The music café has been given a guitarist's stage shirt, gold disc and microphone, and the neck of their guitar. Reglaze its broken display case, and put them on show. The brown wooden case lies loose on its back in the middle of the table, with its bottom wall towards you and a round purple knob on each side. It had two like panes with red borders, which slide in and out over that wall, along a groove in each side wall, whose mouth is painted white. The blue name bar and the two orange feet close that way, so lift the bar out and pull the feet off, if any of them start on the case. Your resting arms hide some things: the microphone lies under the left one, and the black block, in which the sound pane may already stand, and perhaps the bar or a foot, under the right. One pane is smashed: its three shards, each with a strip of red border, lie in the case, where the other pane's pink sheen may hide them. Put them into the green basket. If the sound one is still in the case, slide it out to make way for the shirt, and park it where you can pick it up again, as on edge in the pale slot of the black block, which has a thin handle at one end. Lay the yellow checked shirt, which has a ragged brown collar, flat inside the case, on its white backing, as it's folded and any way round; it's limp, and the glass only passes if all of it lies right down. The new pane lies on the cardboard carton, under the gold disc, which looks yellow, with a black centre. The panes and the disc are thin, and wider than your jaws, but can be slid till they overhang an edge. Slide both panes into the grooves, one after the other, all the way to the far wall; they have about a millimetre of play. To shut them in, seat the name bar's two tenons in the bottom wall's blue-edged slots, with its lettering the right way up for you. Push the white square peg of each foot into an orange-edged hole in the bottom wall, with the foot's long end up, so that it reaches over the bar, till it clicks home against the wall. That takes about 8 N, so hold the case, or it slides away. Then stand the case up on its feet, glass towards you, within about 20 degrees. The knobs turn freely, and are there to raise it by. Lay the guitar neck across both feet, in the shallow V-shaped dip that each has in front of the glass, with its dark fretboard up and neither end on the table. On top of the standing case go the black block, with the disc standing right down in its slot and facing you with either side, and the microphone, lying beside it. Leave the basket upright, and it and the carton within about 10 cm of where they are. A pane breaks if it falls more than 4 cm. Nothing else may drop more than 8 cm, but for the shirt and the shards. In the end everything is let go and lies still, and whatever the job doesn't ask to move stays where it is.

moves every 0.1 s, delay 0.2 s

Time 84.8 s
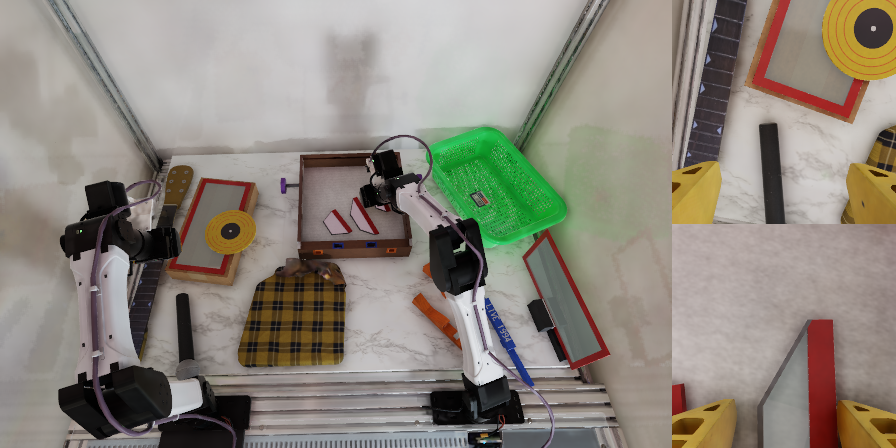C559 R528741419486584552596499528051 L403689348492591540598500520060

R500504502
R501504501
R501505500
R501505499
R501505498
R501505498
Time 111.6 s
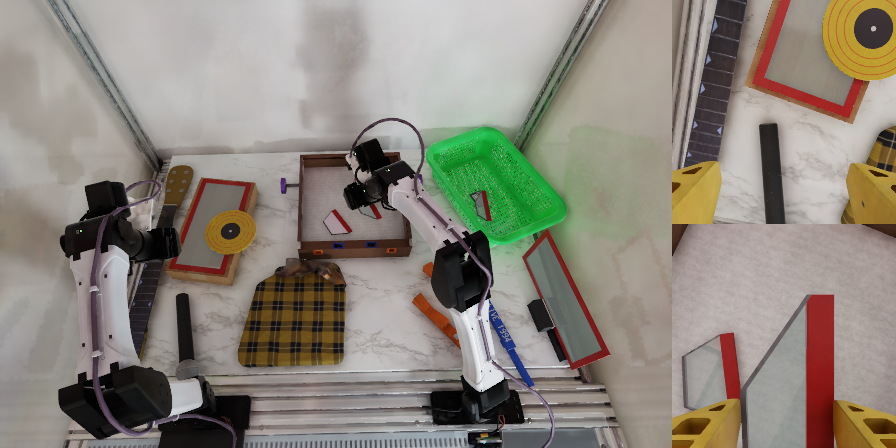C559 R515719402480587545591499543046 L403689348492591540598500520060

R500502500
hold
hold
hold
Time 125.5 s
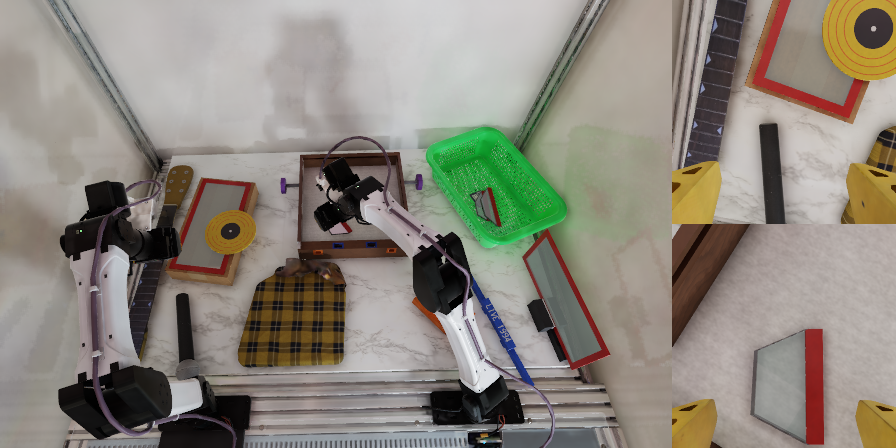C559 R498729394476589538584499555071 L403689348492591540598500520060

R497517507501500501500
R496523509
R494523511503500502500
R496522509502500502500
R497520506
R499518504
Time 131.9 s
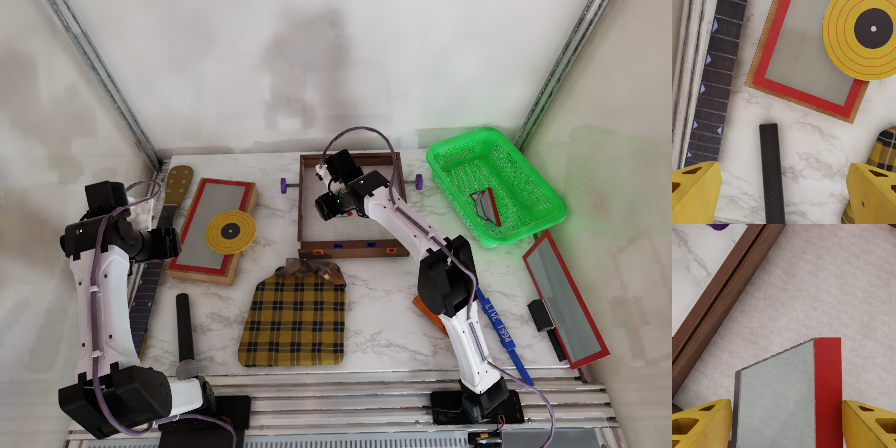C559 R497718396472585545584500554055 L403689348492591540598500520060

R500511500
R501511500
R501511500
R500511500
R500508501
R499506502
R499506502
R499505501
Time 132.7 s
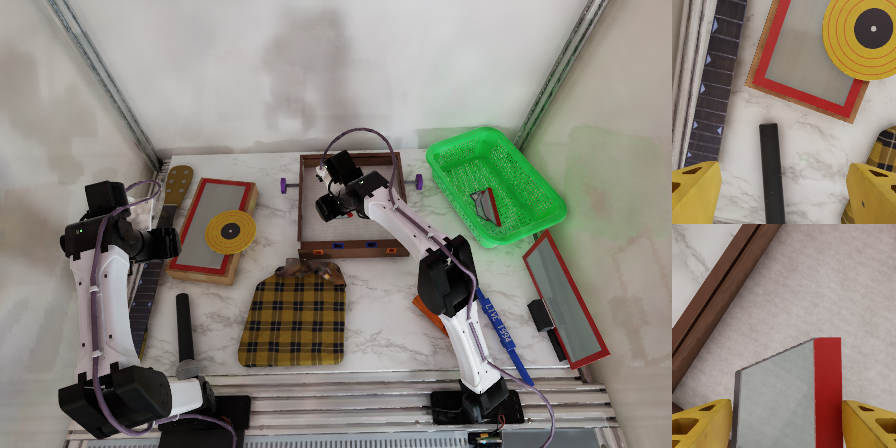C559 R497719396472585544584500554055 L403689348492591540598500520060

R500503502
hold
hold
hold
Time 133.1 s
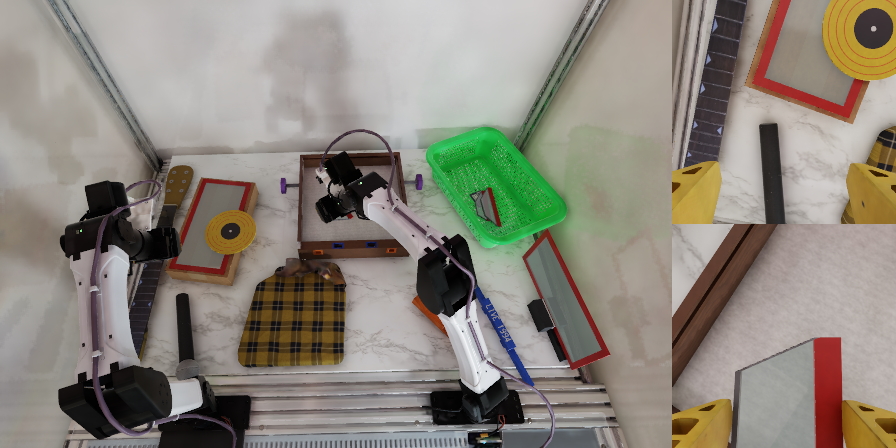C559 R497721396473586543584500554055 L403689348492591540598500520060

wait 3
R514498504500504498490
R528497510500508497490
R541495514500512496490
R541493513500512496490
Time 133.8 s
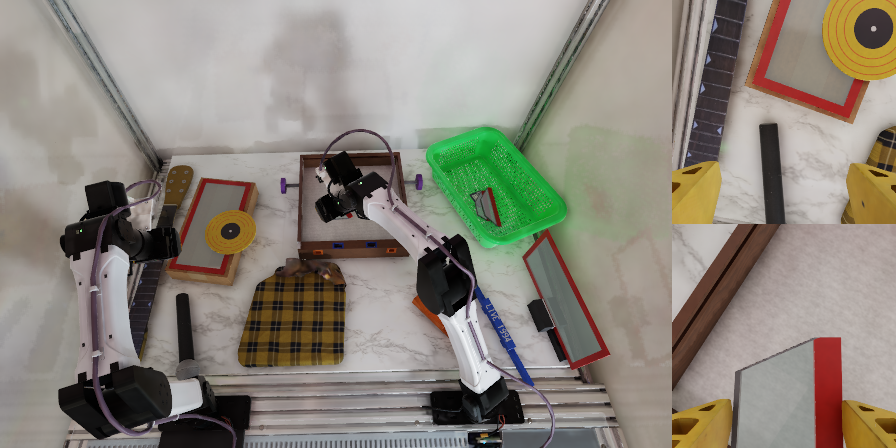C559 R498721397473586544584500554055 L403689348492591540598500520060

R545490511500512495490
R545486507499511496490
R548483505498511496490
R553479503498510496490
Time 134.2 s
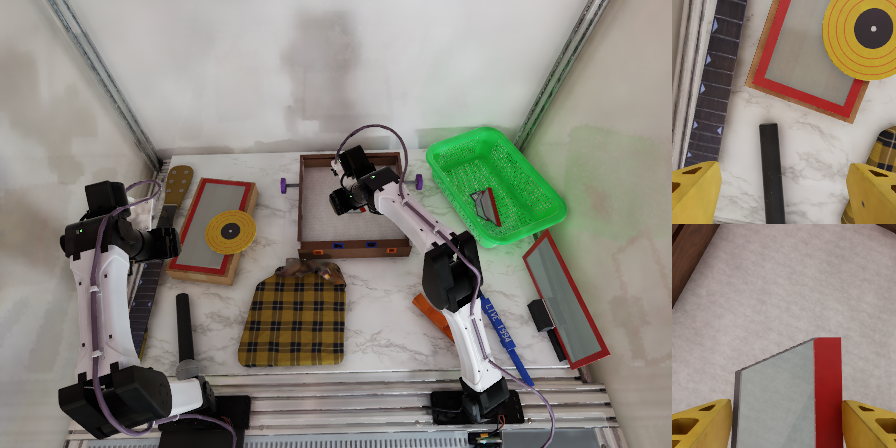C559 R508722402479586546589497546055 L403689348492591540598500520060

R556475501498509497490
R553471499498507497490
R551466496499504498490
R549462494
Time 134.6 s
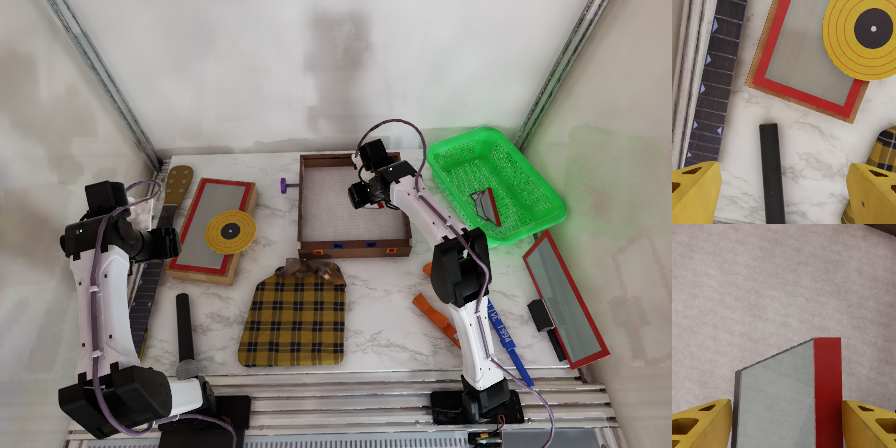C559 R524723407486588545593496536055 L403689348492591540598500520060

R547457495501501500490
R533460492
R531464491
R532465492501498502490
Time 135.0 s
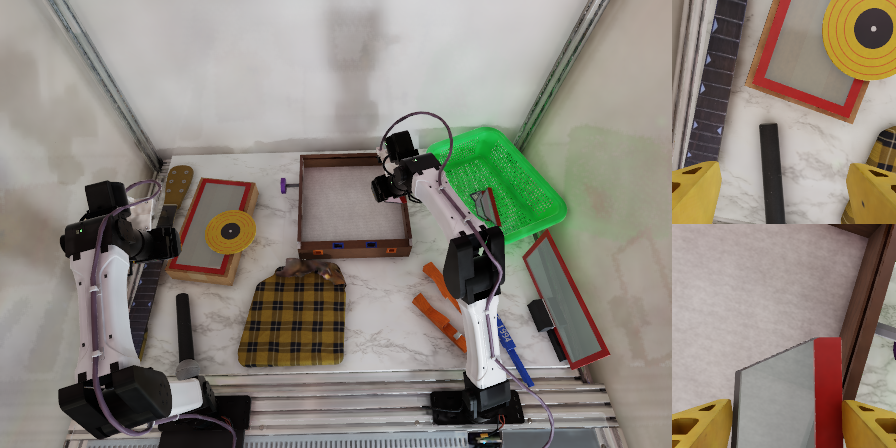C559 R538720410490589545595494532055 L403689348492591540598500520060

R538463493502498503490
R531463493503499503490
R534463494504499503490
R533465493504498504490
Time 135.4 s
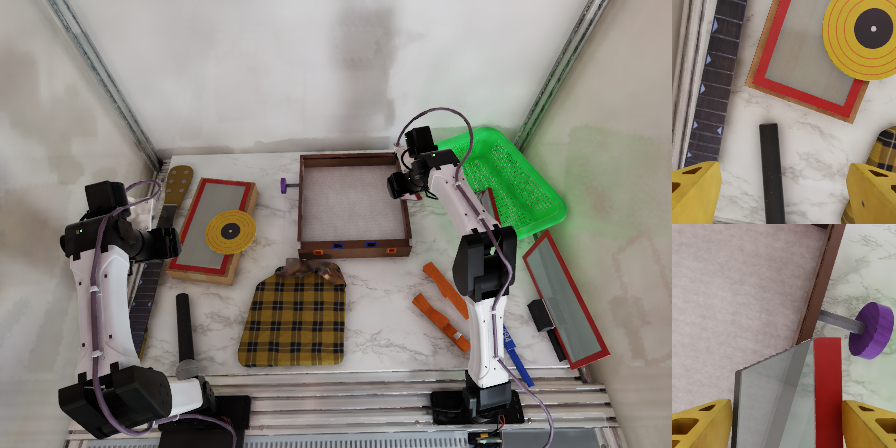C559 R551718411491589545595495530055 L403689348492591540598500520060

R537468494504498504490
R526470494504498504490
R530470496505499503490
R530470496506499503490
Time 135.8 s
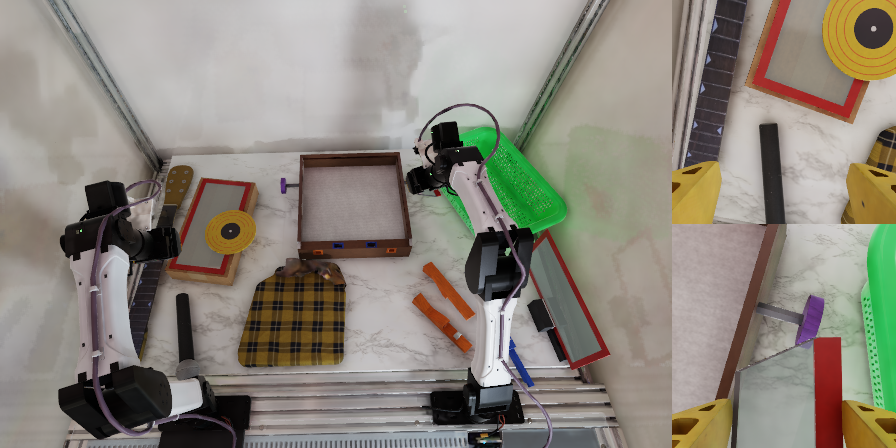C559 R563717413490588546596496529055 L403689348492591540598500520060

R535469498508500504490
R527468498508500503490
R531466501510501503490
R531464503511501502490
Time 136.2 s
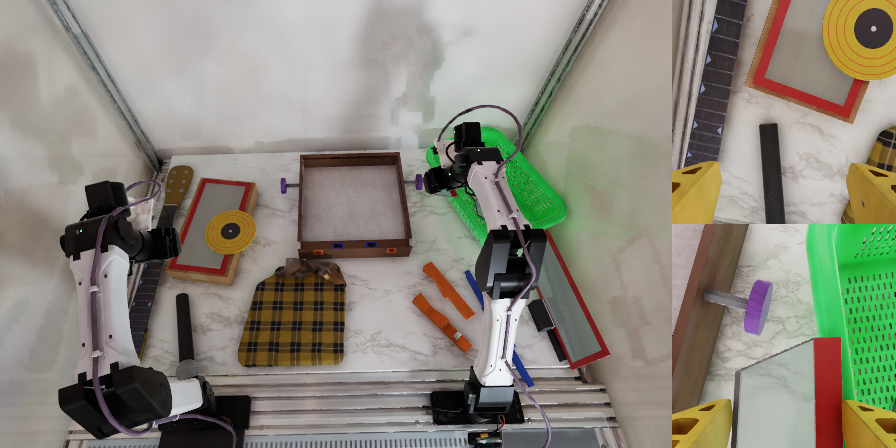C559 R572718412489588546596498527055 L403689348492591540598500520060

R536465504512502502490
R528465503511501502490
R531467502512502501490
R531467501512502501490
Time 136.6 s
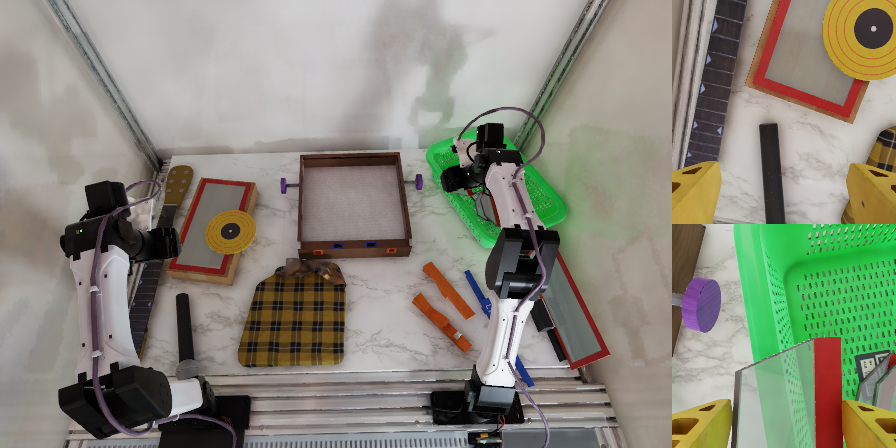C559 R584718414490587549597498523055 L403689348492591540598500520060

R536469501512503501490
R529466502512503501490
R532466502512503500490
R532467501512503499490
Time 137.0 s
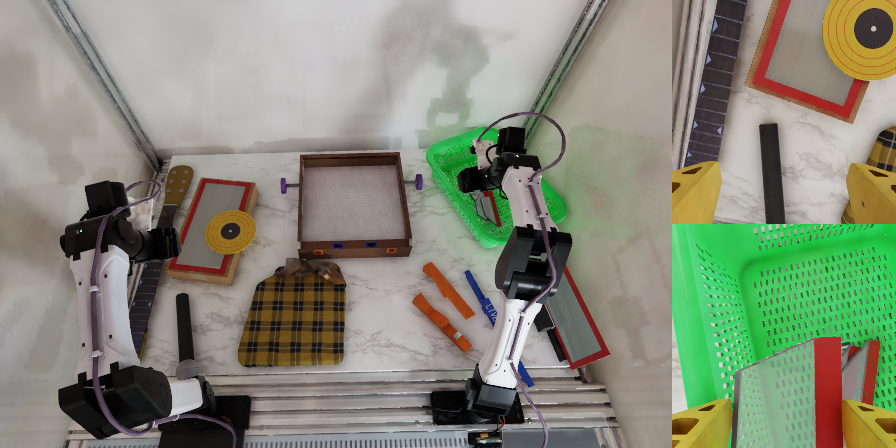C559 R598719414494584553599497516055 L403689348492591540598500520060

R536468500513504499490
R529468500512504499490
R530473500512504499490
R530476502513504498490
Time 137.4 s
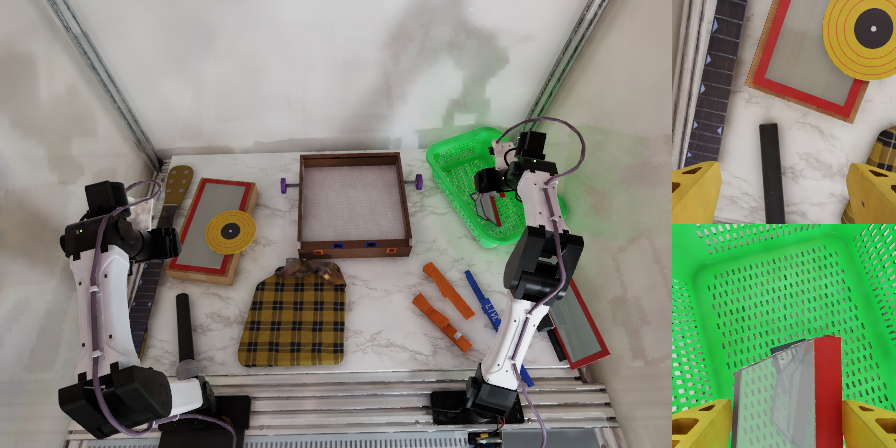C559 R608720414497582557599497511055 L403689348492591540598500520060

R523476502513502498490
R515486501511501498490
R507492502509500498490
R501495502508499499490
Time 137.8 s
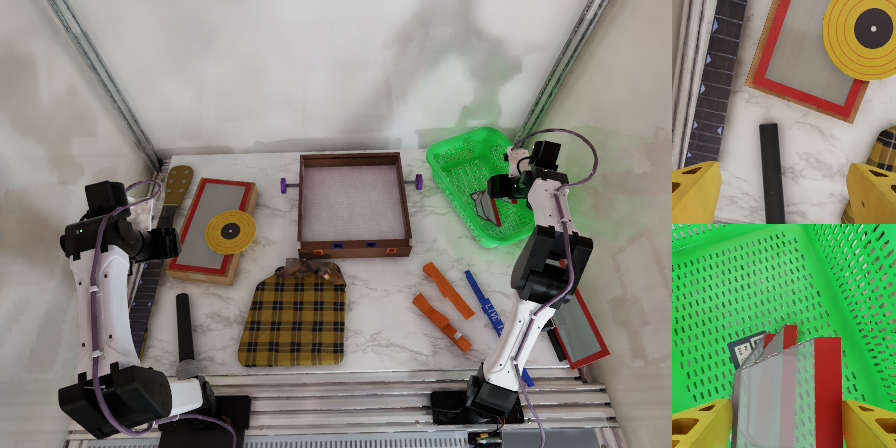C559 R618725413501581559600496504055 L403689348492591540598500520060

R500493503508499499490
R499491504508498499490
R499490504507498499490
R499489504506499500490
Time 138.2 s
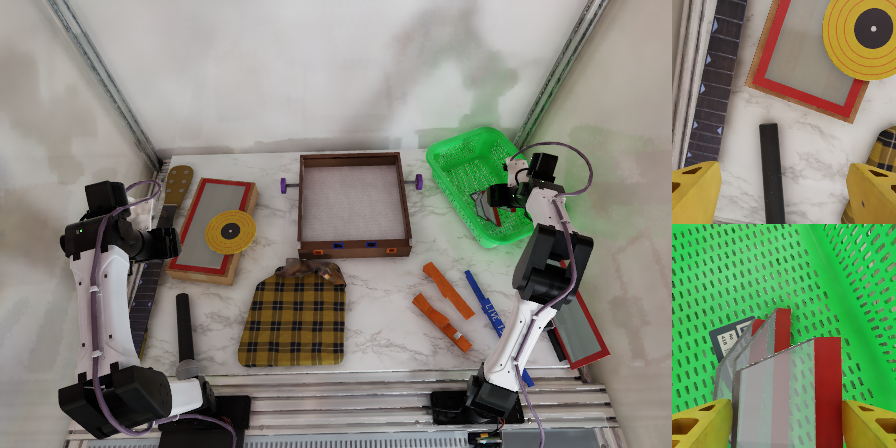C559 R618732411501581559600496504055 L403689348492591540598500520060

R499488504506499500490
R499489504505499500490
R498491503504499501490
R498492503504499501490
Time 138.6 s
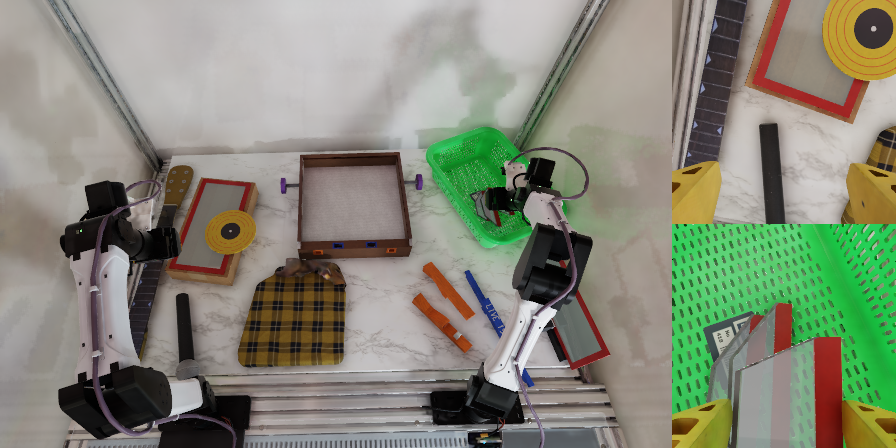C559 R618735411502580560600495504055 L403689348492591540598500520060

R498495502503499501490
R498496501
R498494502503499501490
R498493502503499501490
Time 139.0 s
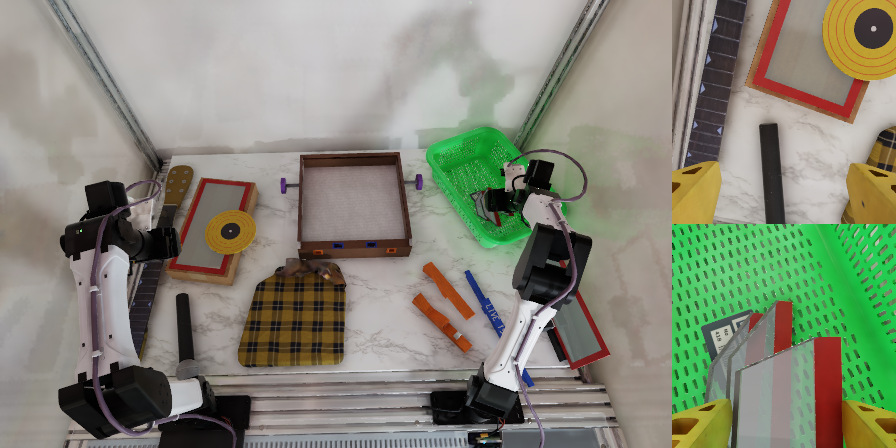C559 R618736411502580560600495504055 L403689348492591540598500520060

R498492502502499501490
R498491502502499501490
R498491502502499501490
R498491502
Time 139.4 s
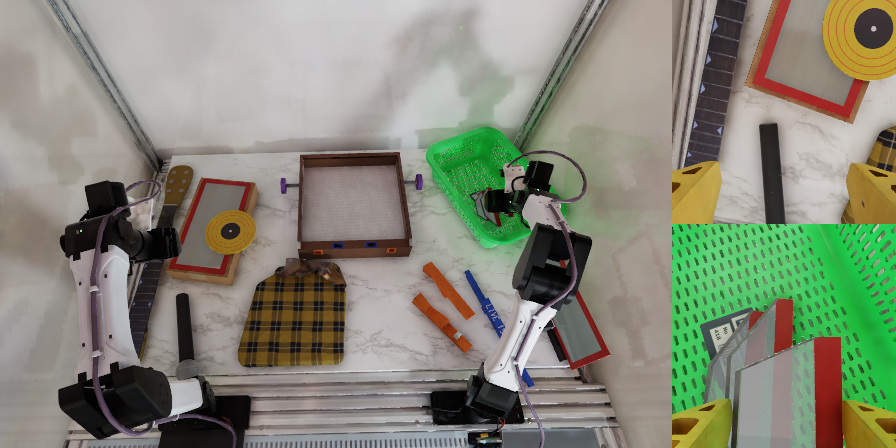C559 R618737411502580561600495504055 L403689348492591540598500520060

R498491502
R499491502
R499492502
R500492502
R501492502
R501492501
